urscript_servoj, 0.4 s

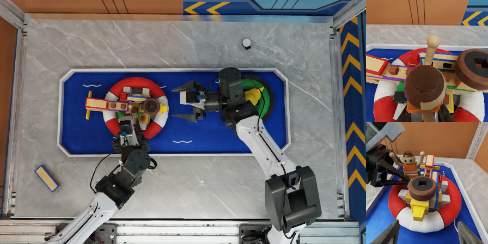R joints 19 128 85 3 -66 -40, 432 8 115, 0 97 -25, 100 1 5, 73. L joints -39 93 37 20 -39 -22, 370 144 92, 89 9 -45, 9 -100 -3, 31. Camera 301 -10 860, 10 -1 -100, 1 -100 1
servoj([0.3355, 2.2312, 1.4754, 0.0513, -1.1478, -0.7058]) # right
rq_move(55) # right
servoj([-0.6796, 1.6275, 0.6512, 0.3523, -0.6740, -0.3862]) # left
rq_move(171) # left

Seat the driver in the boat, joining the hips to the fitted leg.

servoj([0.3327, 2.2394, 1.4557, 0.0218, -1.1519, -0.7019]) # right
rq_move(54) # right
servoj([-0.6724, 1.6234, 0.6592, 0.3798, -0.6651, -0.3842]) # left
rq_move(255) # left
